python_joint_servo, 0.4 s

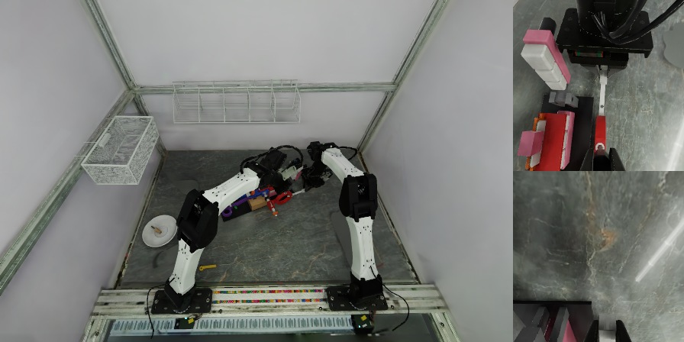R joints 10 137 121 -76 -11 77, 446 -195 59, -6 19 -98, -93 -38 -1, 12. L joints -41 120 105 -35 13 19, 396 -87 165, 33 -58 -75, -89 -45 -4, 12. Camera -114 58 871, 64 -2 -77, -2 -100 1
right.servo_j([0.177, 2.389, 2.118, -1.325, -0.197, 1.347])
right.gripper.move(0.012)
left.servo_j([-0.715, 2.095, 1.832, -0.603, 0.219, 0.338])
left.gripper.move(0.012)

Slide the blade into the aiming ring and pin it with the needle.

right.servo_j([0.173, 2.410, 2.142, -1.347, -0.233, 1.322])
right.gripper.move(0.000)
left.gripper.move(0.000)
